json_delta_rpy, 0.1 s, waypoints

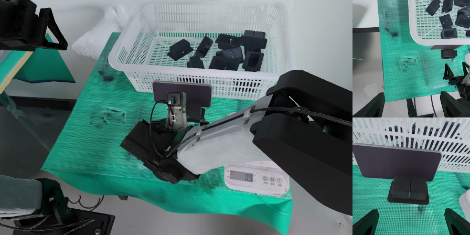R 285 84 48, 91 -4 -42, 1 -99 10, 90. L 268 343 288, 44 -15 -88, -6 -99 14, 78. Camera -79 -7 565, 58 18 -79, 18 -98 -9

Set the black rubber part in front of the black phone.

{"right": {"position": {"x": -6.6, "y": 2.9, "z": 36.0}, "rotation": {"roll": 4.8, "pitch": -2.5, "yaw": -1.0}, "grip": 0.99}, "left": {"position": {"x": 0.4, "y": 0.9, "z": 0.0}, "rotation": {"roll": -0.4, "pitch": -0.1, "yaw": 0.2}}}
